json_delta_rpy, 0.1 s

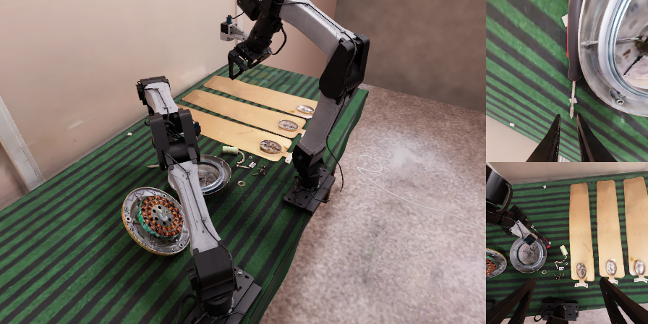R 276 -275 315, 48 1 -88, 0 -100 -1, 95. L 439 -76 73, 11 -13 -99, -65 74 -17, 25. Camera -240 488 700, 43 -65 -63, -83 -56 0

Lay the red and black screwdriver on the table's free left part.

{"left": {"position": {"x": -0.3, "y": 0.2, "z": 0.6}, "rotation": {"roll": 0.0, "pitch": -0.1, "yaw": -0.1}, "grip": 0.26}}
